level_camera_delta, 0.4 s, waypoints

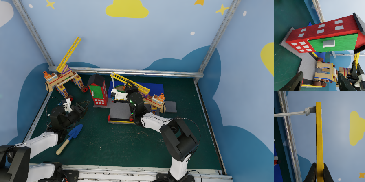R -28 647 577, -24 -5 97, 7 -100 -3, 10. L -274 749 480, 49 24 84, 31 -95 9, 61. Camera 901, 3 78 62, 100 -3 0

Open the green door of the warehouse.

R506500512501512499496 L490496510510487471501
